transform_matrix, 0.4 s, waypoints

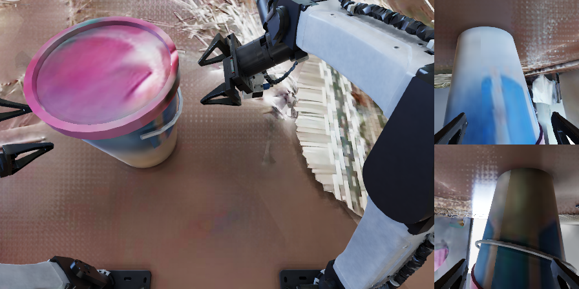R 386 21 173, -3 84 -54, -99 -8 -8, 93. L 277 335 169, 54 -63 -56, 79 60 9, 93. Camera 56 -2 555, 43 0 -90, 0 -100 0
right matrix: 0.110 -0.994 -0.026 0.386 -0.530 -0.080 0.844 0.021 -0.841 -0.079 -0.536 0.173; gripper: 0.093
left matrix: -0.280 0.793 0.540 0.277 0.496 0.602 -0.626 0.335 -0.822 0.093 -0.562 0.169; gripper: 0.093

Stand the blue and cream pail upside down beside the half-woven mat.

right matrix: 0.091 -0.995 -0.048 0.383 -0.511 -0.088 0.855 0.025 -0.855 -0.053 -0.516 0.170
left matrix: -0.294 0.785 0.545 0.276 0.438 0.617 -0.654 0.329 -0.850 0.047 -0.525 0.172
